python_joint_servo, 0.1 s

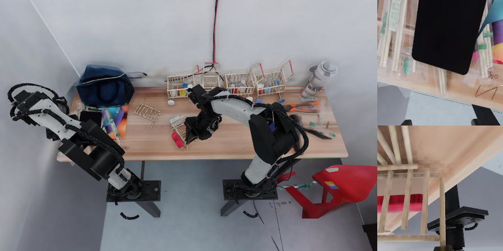R joints 35 94 62 -58 -36 95, 171 13 89, -33 48 -81, -85 -52 4, 3. L joints 54 84 73 -70 7 38, 183 444 149, 18 4 -98, 26 -97 1, 46. Camera -193 18 894, 48 -1 -88, -1 -100 0
right.servo_j([0.618, 1.642, 1.085, -1.006, -0.624, 1.659])
right.gripper.move(0.003)
left.servo_j([0.936, 1.470, 1.268, -1.222, 0.125, 0.666])
left.gripper.move(0.046)

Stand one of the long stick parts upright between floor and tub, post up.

right.servo_j([0.624, 1.643, 1.082, -1.003, -0.624, 1.663])
right.gripper.move(0.000)
left.gripper.move(0.048)
